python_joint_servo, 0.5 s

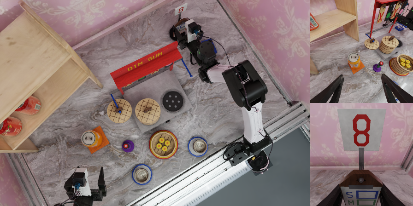R joints -1 131 62 67 0 0, 576 -321 119, 100 -3 -2, -3 -100 0, 64. L joints 15 42 44 -43 39 28, 239 260 240, 73 -46 -51, -53 -85 0, 76. Camera 186 39 1144, 15 -9 -98, -51 -86 0
right.servo_j([-0.021, 2.280, 1.075, 1.178, -0.007, -0.005])
right.gripper.move(0.064)
left.servo_j([0.261, 0.738, 0.766, -0.743, 0.685, 0.497])
left.gripper.move(0.076)

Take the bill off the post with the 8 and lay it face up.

right.servo_j([-0.021, 2.268, 1.069, 1.172, -0.008, 0.000])
right.gripper.move(0.051)
left.gripper.move(0.077)
